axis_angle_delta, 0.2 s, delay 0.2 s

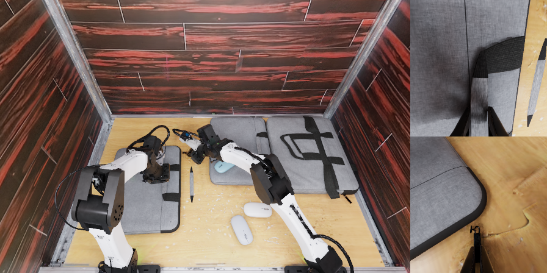R 492 131 18, 33 63 -70, 88 -47 -1, 8. L 345 228 44, 18 -20 -96, 3 -98 21, 18. Camera -124 50 905, 63 1 -78, 1 -100 -1

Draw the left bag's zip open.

right position: -0.1 0.1 0.0; rotation: 0.69 -0.68 -0.26 2.2; gripper: 0.0
left position: -2.4 -0.3 -0.1; rotation: -0.13 0.99 -0.07 5.4; gripper: 0.0
